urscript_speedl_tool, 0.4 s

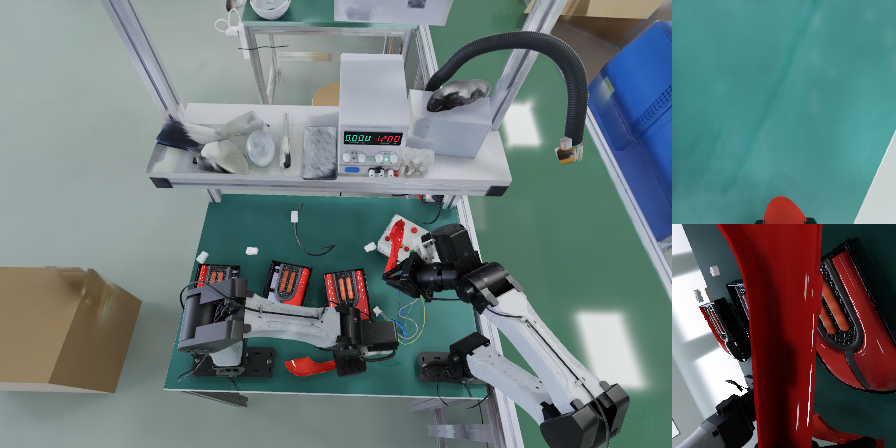R 127 773 304, -72 66 21, 58 74 -33, 18. L 36 917 150, 5 99 -9, 20 -10 -98, 18. Camera 971, 1 86 50, 100 -1 0

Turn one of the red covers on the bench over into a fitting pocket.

speedl(in_tool([0.011, -0.056, 0.023, 0.07, -0.04, 0.18]), a=5) # right
rq_move(222) # right
speedl(in_tool([-0.006, -0.005, 0.034, 0.00, 0.00, 0.00]), a=5) # left
rq_move(221) # left
